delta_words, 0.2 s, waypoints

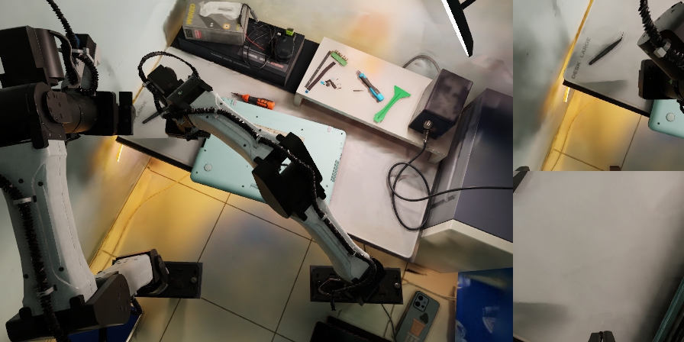R -158 850 376, -17 97 16, 98 18 -4, 2. L -257 578 291, 1 89 46, 100 0 -3, 94. Camera 892, 1 95 30, 100 -1 0

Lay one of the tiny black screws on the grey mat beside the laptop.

R left 11 down 21 away 2 tipleft 1 close 2 L right 0
